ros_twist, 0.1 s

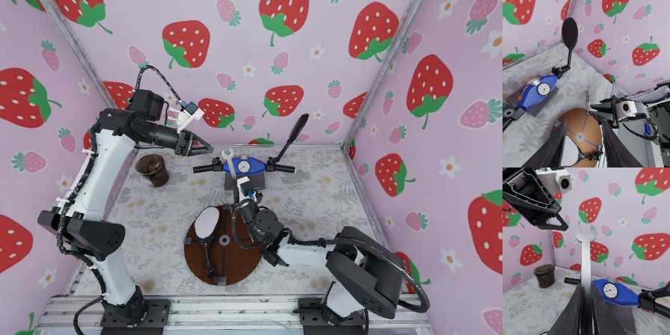R 326 -10 271, 89 41 19, 42 -91 0, 14. L 378 73 373, 12 -87 -48, -78 -38 50, 48. Camera -51 -57 802, 63 0 -77, -1 -100 0

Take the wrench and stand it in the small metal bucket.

right_twist: {linear: {x: 0.000, y: -0.001, z: 0.003}, angular: {x: 0.00, y: 0.00, z: 0.00}}
right_gripper: {position: 0.000}
left_twist: {linear: {x: 0.005, y: -0.002, z: -0.011}, angular: {x: 0.00, y: 0.00, z: 0.00}}
left_gripper: {position: 0.048}
